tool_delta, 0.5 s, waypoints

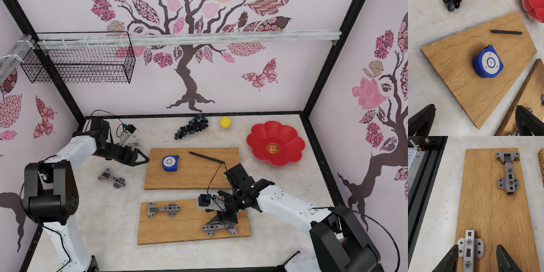R 10 797 301, -69 71 -10, -10 4 99, 44. L -264 783 536, 68 69 23, 68 -49 -55, 91. Camera 891, -1 77 63, 100 1 0

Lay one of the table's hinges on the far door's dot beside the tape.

R531526522494498499501 L469470481521487447501
